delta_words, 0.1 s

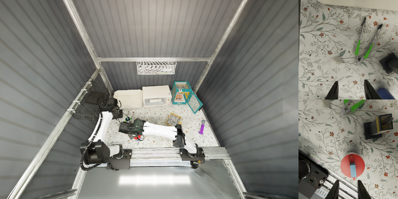R -128 703 242, -22 93 30, 82 1 58, 29. L -283 707 387, -6 94 33, 98 0 18, 36. Camera 882, -1 77 63, 100 1 0

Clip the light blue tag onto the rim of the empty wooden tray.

R right 1 down 2 away 1 tipaway 0 close 1 L right 0 tipaway 0 close 1
